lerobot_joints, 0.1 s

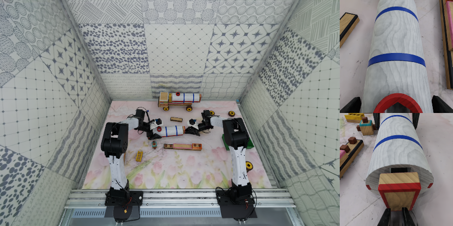R joints 10 136 89 -31 -65 -77, 418 -71 19, -7 91 -42, 100 8 0, 13. L joints -7 119 76 -30 48 69, 402 127 43, 8 -78 -62, -99 -11 2, 86. Camera -112 59 894, 63 -1 -78, -1 -100 0
{"right_j1.pos": 10.2, "right_j2.pos": 135.7, "right_j3.pos": 88.9, "right_j4.pos": -31.3, "right_j5.pos": -64.8, "right_j6.pos": -77.3, "right_grip.pos": 15, "left_j1.pos": -6.8, "left_j2.pos": 119.0, "left_j3.pos": 75.9, "left_j4.pos": -30.3, "left_j5.pos": 48.1, "left_j6.pos": 68.5, "left_grip.pos": 99}

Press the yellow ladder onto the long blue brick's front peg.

{"right_j1.pos": 10.2, "right_j2.pos": 135.7, "right_j3.pos": 88.9, "right_j4.pos": -31.3, "right_j5.pos": -64.8, "right_j6.pos": -77.3, "right_grip.pos": 14, "left_j1.pos": -4.5, "left_j2.pos": 113.3, "left_j3.pos": 75.6, "left_j4.pos": -34.6, "left_j5.pos": 48.2, "left_j6.pos": 69.6, "left_grip.pos": 100}
